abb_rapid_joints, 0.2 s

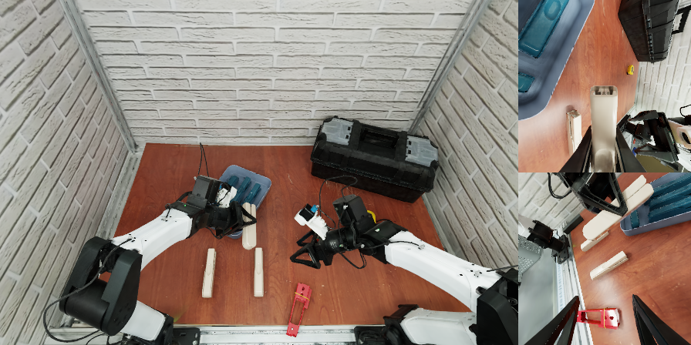R joints 31 70 39 -21 -42 -8, 197 -59 148, 5 81 -59, 81 -38 -45, 68. L joints -21 84 48 -16 38 -43, 291 77 138, 22 -75 -62, 3 -63 78, 25. Camera -137 61 877, 64 -2 -77, -1 -100 1
T_ROB_R: MoveAbsJ [30.8,70.4,39.1,-21.5,-41.7,-8.1], vmax, fine, tool0;
T_ROB_R: g_MoveTo 68.3;
T_ROB_L: MoveAbsJ [-21.4,84.0,48.5,-16.1,38.3,-42.7], vmax, fine, tool0;
T_ROB_L: g_MoveTo 24.7;

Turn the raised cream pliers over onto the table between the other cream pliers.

T_ROB_R: MoveAbsJ [34.9,75.5,45.5,-43.2,-38.5,-43.9], vmax, fine, tool0;
T_ROB_R: g_MoveTo 69.1;
T_ROB_L: MoveAbsJ [-27.1,79.5,50.4,-33.5,19.0,-37.7], vmax, fine, tool0;
T_ROB_L: g_MoveTo 0.0;
